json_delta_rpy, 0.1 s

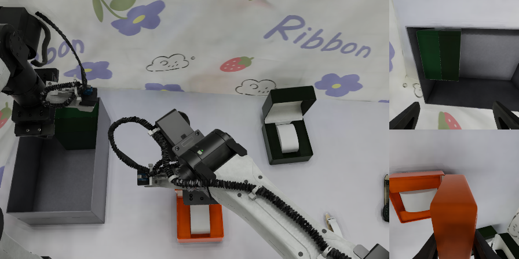R 216 -68 137, 23 1 -97, 97 7 23, 39. L 328 246 186, 8 4 -100, -99 -11 -8, 90. Camera -12 -66 826, 44 2 -90, 4 -100 0

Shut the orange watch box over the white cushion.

{"right": {"position": {"x": 5.7, "y": 0.8, "z": -1.6}, "rotation": {"roll": 0.0, "pitch": -1.5, "yaw": 0.1}, "grip": 0.25}, "left": {"position": {"x": 0.3, "y": 0.5, "z": 0.3}, "rotation": {"roll": 0.1, "pitch": 0.0, "yaw": 0.0}, "grip": 0.96}}
